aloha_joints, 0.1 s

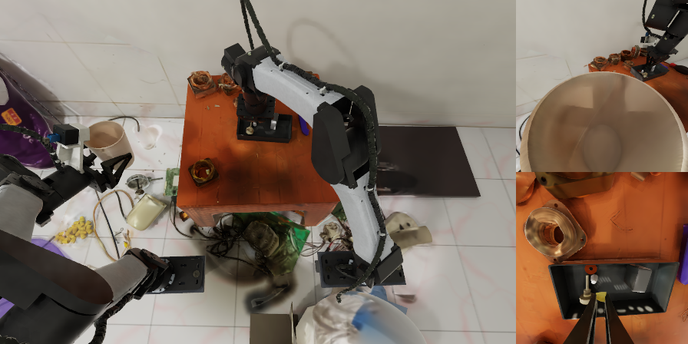R joints 33 138 121 -66 9 41, 427 0 52, 17 -7 -98, -14 -99 5, 13. L joints 51 77 39 -30 65 63, 274 343 153, 80 -45 -40, -47 -88 3, 70. Camera 21 24 641, 37 -3 -93, -3 -100 2
[0.884, 1.336, 0.684, -0.522, 1.127, 1.100, 0.76, 0.584, 2.417, 2.110, -1.159, 0.159, 0.714, 0.14]

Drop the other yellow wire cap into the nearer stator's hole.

[0.884, 1.336, 0.684, -0.522, 1.127, 1.100, 0.48, 0.741, 2.355, 2.136, -1.250, 0.129, 0.814, 0.00]
